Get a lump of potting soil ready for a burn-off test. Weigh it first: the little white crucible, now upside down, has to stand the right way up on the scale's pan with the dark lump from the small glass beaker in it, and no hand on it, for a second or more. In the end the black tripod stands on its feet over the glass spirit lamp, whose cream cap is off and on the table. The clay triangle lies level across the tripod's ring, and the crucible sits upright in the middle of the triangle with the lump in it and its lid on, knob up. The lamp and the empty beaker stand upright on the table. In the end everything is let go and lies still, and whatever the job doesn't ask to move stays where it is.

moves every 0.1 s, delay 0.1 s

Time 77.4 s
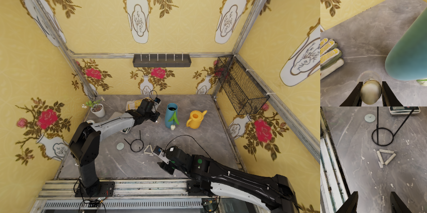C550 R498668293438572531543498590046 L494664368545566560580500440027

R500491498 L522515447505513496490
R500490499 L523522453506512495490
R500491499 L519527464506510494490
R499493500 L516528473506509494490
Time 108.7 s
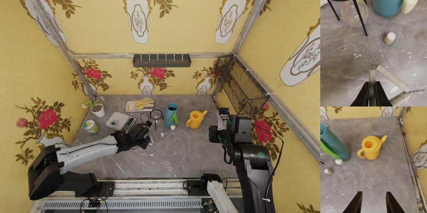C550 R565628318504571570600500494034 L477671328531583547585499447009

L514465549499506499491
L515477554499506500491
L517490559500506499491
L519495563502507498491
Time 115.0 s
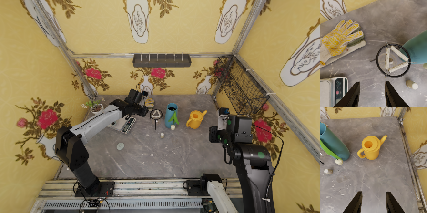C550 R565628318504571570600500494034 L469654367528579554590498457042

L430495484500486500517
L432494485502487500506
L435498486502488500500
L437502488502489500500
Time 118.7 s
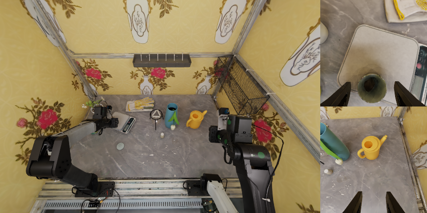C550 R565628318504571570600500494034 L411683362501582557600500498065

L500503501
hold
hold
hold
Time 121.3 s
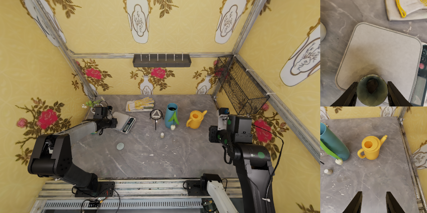C550 R565628318504571570600500494034 L411684362501583556600500498043

L500495493496500500490
L500483491495500501490
L501472490495500501490
L510459492497501501490
L519451493499502501490
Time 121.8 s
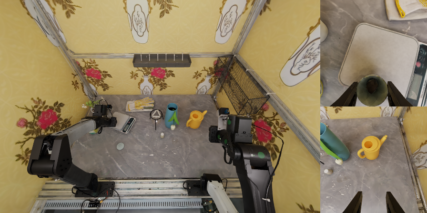C550 R565628318504571570600500494034 L411680362501585553600500498043

L537453494499507501490
L551459494499510500490
L561469494498514500490
L563475494498515500490
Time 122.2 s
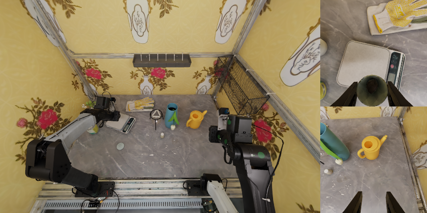C550 R565628318504571570600500494034 L423664364507583556599500488043

L565484496497516501490
L566493497496516502490
L568499496496517502490
L569501496497517501490
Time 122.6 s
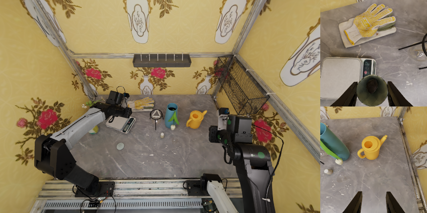C550 R565628318504571570600500494034 L449657366520582554594499467043

L570503497498518501490
L571505498498519501490
L568509498498517502490
L565512498499515502490
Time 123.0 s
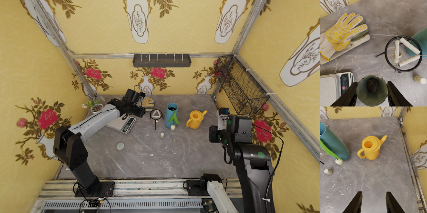C550 R565628318504571570600500494034 L470657368528582550588499452043

L548512496498510502490
L533510495498506502490
L515506495499503502490
L506502495
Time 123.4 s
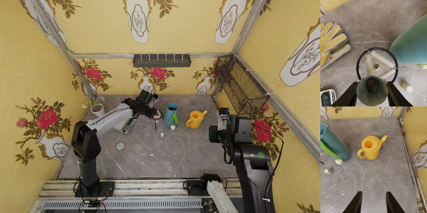C550 R565628318504571570600500494034 L485660368533582546582499442043

L501502496
L502502496
L502502496
L502502496
L502502496
L501501497
hold
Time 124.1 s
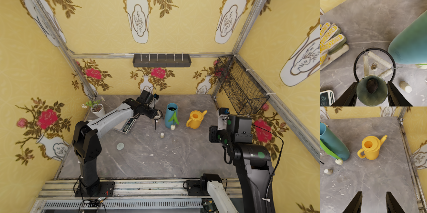C550 R565628318504571570600500494034 L487660367533583545581499442043

hold
hold
hold
hold
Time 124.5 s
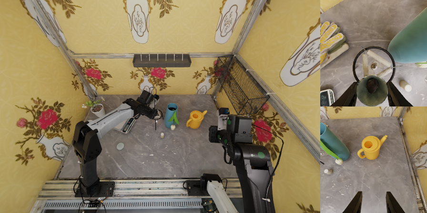C550 R565628318504571570600500494034 L486661367533583545581500442043

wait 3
L503501503499501500490
L507502505498503500490
L511503510499504500490
L513506511499505500490
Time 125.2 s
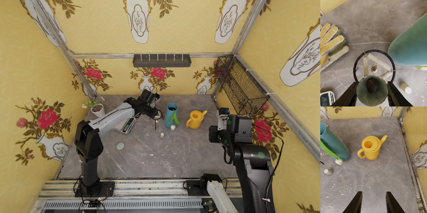C550 R565628318504571570600500494034 L488660369533583545581500441043

L510508508500504499490
L508509505500503499490
L505509502
L504509501
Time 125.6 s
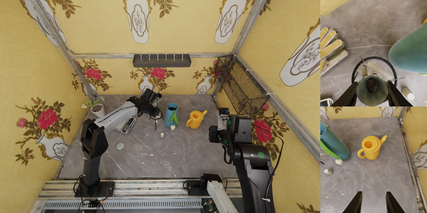C550 R565628318504571570600500494034 L490662372533583545580501440043

L503510500
L502512498499502499490
L502510498
L502507498
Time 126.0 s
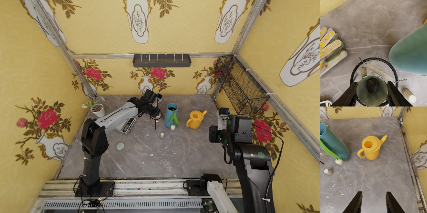C550 R565628318504571570600500494034 L490664372533583545580501440043

L502506498
L502507498
L502507498
L502507498
L502506498
L501503499
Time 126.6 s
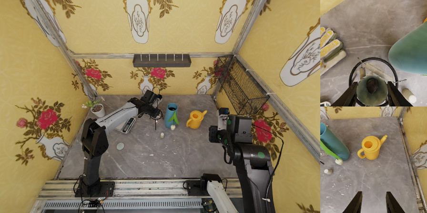C550 R565628318504571570600500494034 L491665372534583544579501439043

hold
hold
hold
hold
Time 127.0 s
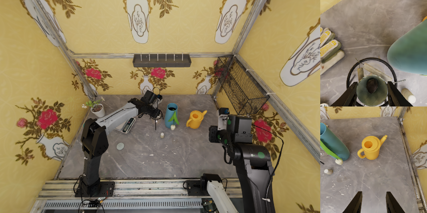C550 R565628318504571570600500494034 L491665372535583544579500438043

hold
hold
L498500499499499500490
L498500499
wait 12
L500499499500500500519
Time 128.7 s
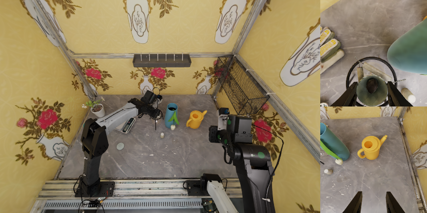C550 R565628318504571570600500494034 L491666371534583543579500438043

L500499499500500500519
L500499500500500500518
hold
L501498501
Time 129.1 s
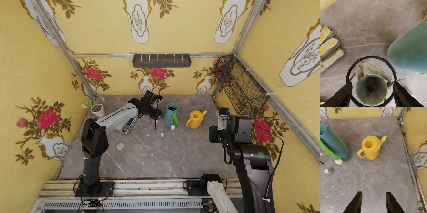C550 R565628318504571570600500494034 L491666371534584543579500438061

L501498501
L499495499500500501500
L497492496499500502500
L495479494
L493464494500500501500
L490450492502499499500
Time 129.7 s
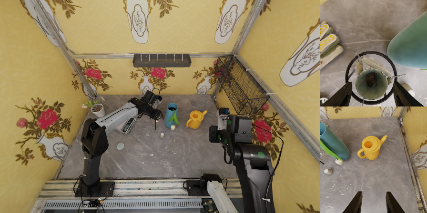C550 R565628318504571570600500494034 L490665369532586540579499438061

L486444489504498498500
L478450481505496498500
L472456478506494497500
L461474470505492498491
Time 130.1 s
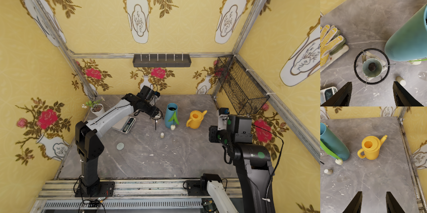C550 R565628318504571570600500494034 L486652365533584542579499439061

L453489468504490499491
L448498467504489499478
L446499469505488499483
L446500470506489499487
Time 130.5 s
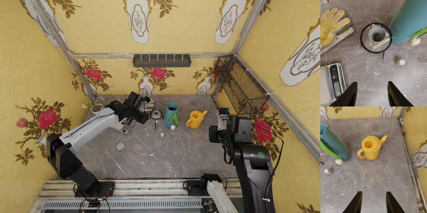C550 R565628318504571570600500494034 L471651350530585543583498445041

L447502470506489498495
L448509470506489498500
L449515470505489499500
L451522471505490499500
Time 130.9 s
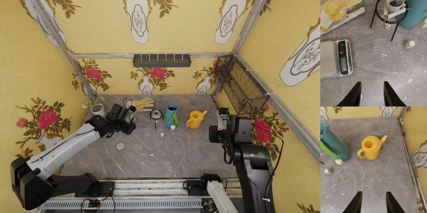C550 R565628318504571570600500494034 L454655335526584547588498453033

L453526473506490499500
L455534476506491499500
L459538479506491499500
L465542483506492499500
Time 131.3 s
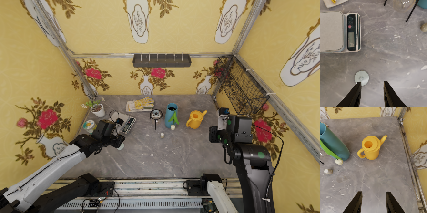C550 R565628318504571570600500494034 L437667322522584550593498463033

L470543486505494500500
L479534491504496501500
L486524495503498501500
L494509502504500501500
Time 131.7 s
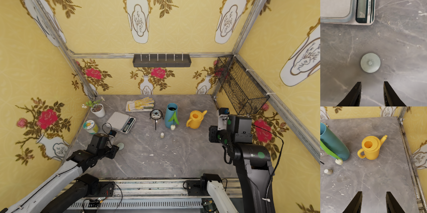C550 R565628318504571570600500494034 L427683314516585551596499471033

L498500506504500500500
L500496507504501500500
L500496507504501500500
L500497506503501500500
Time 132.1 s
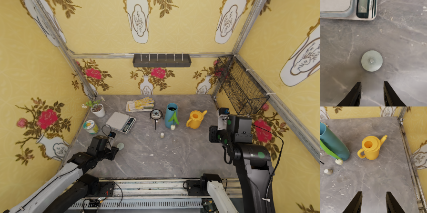C550 R565628318504571570600500494034 L426685313516584552596499472032

L499497505503501501500
L499498504
L500499502
hold
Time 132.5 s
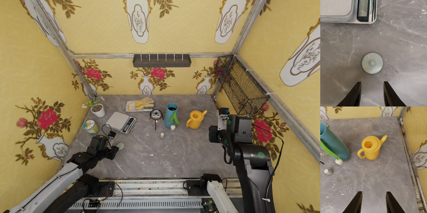C550 R565628318504571570600500494034 L426685315517583553596500471032

hold
hold
hold
L503502511503500499500
L506502522506500498500
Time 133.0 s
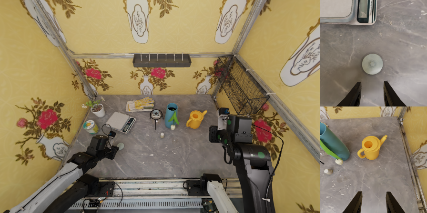C550 R565628318504571570600500494034 L426684315517582554596500471032

L508510528506500498500
L508518530505499498500
L506520523504499498500
L505518519503499499500
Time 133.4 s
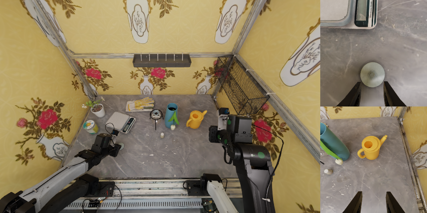C550 R565628318504571570600500494034 L428691320516583554596500471032

L503510513503499499500
L502508508501500499500
L501504504
L501502503
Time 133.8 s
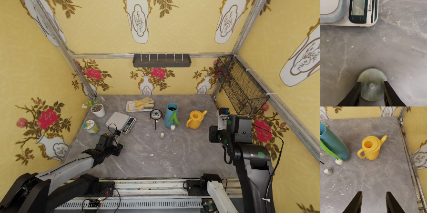C550 R565628318504571570600500494034 L428696323516583553596500471032

L501500502
hold
hold
hold
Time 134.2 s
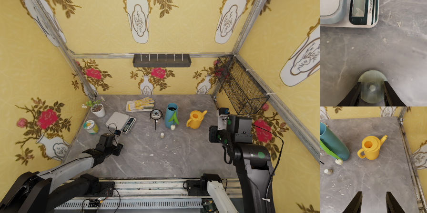C550 R565628318504571570600500494034 L428697323516583554596500471032

L500501500499500500467
L500501500499500500467
L499501499499499500488
L500501499499500500492
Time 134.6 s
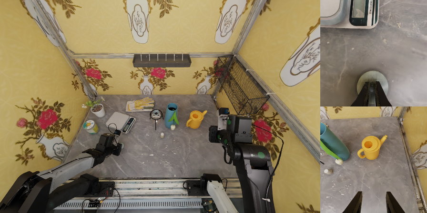C550 R565628318504571570600500494034 L429696324516582554596500471008

L500501499499500500492
L500501499499500500492
L498500494496500501492
L497498489494500502492
L496486488493500502492
L497474488493500502492
L504457499497501501492
